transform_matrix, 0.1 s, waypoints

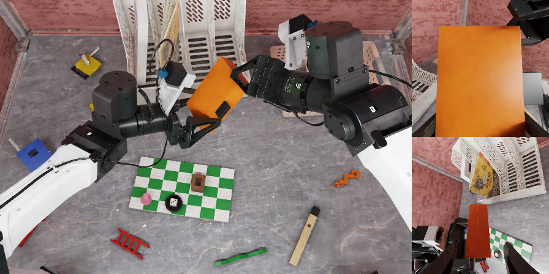R 365 -74 328, 54 63 -56, 12 -71 -69, 60. L 349 3 248, 34 -90 -26, -88 -40 24, 80. Camera 12 -6 847, 42 1 -91, 2 -100 -1
right matrix: 0.836 0.117 0.536 0.365 -0.306 -0.712 0.633 -0.074 0.455 -0.693 -0.559 0.328; gripper: 0.060
left matrix: 0.323 -0.883 0.339 0.349 -0.145 -0.400 -0.905 0.003 0.935 0.243 -0.257 0.248; gripper: 0.080

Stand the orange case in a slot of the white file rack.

right matrix: 0.840 0.116 0.530 0.378 -0.300 -0.714 0.633 -0.057 0.452 -0.691 -0.565 0.319
left matrix: 0.321 -0.887 0.333 0.349 -0.144 -0.394 -0.908 0.003 0.936 0.243 -0.254 0.248; gripper: 0.039
